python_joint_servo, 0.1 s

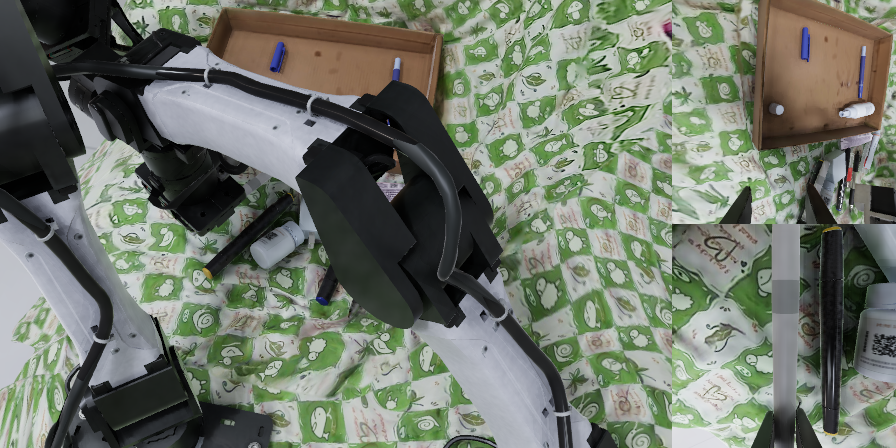R joints 63 133 114 -69 6 95, 225 214 68, 10 0 -99, -52 -85 -5, 12. L joints 36 110 95 -74 38 28, 357 326 171, 37 -47 -80, 3 -85 52, 31. Camera -118 -2 713, 49 10 -87, 20 -98 0
right.servo_j([1.094, 2.315, 1.988, -1.205, 0.103, 1.651])
right.gripper.move(0.012)
left.servo_j([0.633, 1.924, 1.666, -1.296, 0.659, 0.487])
left.gripper.move(0.031)

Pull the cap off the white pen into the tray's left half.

right.servo_j([0.948, 1.938, 1.533, -0.781, 0.028, 1.284])
right.gripper.move(0.007)
left.servo_j([0.448, 1.971, 1.685, -1.306, 0.714, 0.350])
